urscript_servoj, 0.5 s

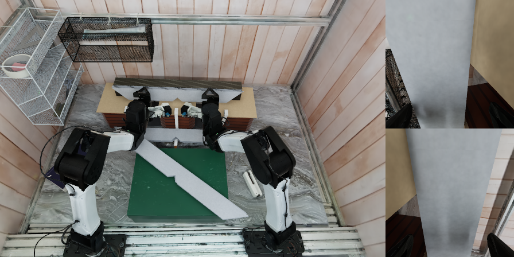R joints 31 120 67 42 32 -87, 530 -105 160, 99 -6 -15, 15 2 99, 90. L joints -19 116 62 42 -17 87, 544 165 148, 98 -4 -20, -20 4 -98, 89. Camera -123 -11 898, 56 -2 -83, -2 -100 1
servoj([0.5339, 2.0868, 1.1753, 0.7413, 0.5612, -1.5171]) # right
rq_move(2) # right
servoj([-0.3288, 2.0266, 1.0826, 0.7310, -0.2971, 1.5245]) # left
rq_move(5) # left

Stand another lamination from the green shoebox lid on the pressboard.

servoj([0.5409, 2.0691, 1.1537, 0.7449, 0.5650, -1.4891]) # right
rq_move(0) # right
servoj([-0.3367, 2.0026, 1.0565, 0.7687, -0.2865, 1.5196]) # left
rq_move(1) # left
